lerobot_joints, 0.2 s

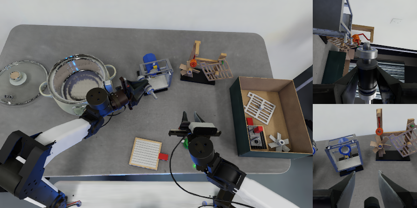R joints 53 50 36 -10 44 28, 274 -157 216, 94 8 -33, 2 -98 -19, 33. L joints -29 98 49 51 26 -98, 390 -5 216, 57 -82 0, 13 9 99, 26. Camera 15 -4 852, 42 -6 -90, -1 -100 6
{"right_j1.pos": 53.1, "right_j2.pos": 50.4, "right_j3.pos": 35.9, "right_j4.pos": -9.7, "right_j5.pos": 44.1, "right_j6.pos": 28.0, "right_grip.pos": 38, "left_j1.pos": -29.0, "left_j2.pos": 98.4, "left_j3.pos": 49.0, "left_j4.pos": 50.6, "left_j5.pos": 26.1, "left_j6.pos": -97.9, "left_grip.pos": 30}

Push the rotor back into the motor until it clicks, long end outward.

{"right_j1.pos": 53.0, "right_j2.pos": 53.5, "right_j3.pos": 30.7, "right_j4.pos": 12.3, "right_j5.pos": 30.5, "right_j6.pos": 8.8, "right_grip.pos": 39, "left_j1.pos": -28.9, "left_j2.pos": 98.5, "left_j3.pos": 49.0, "left_j4.pos": 50.9, "left_j5.pos": 26.4, "left_j6.pos": -97.5, "left_grip.pos": 0}
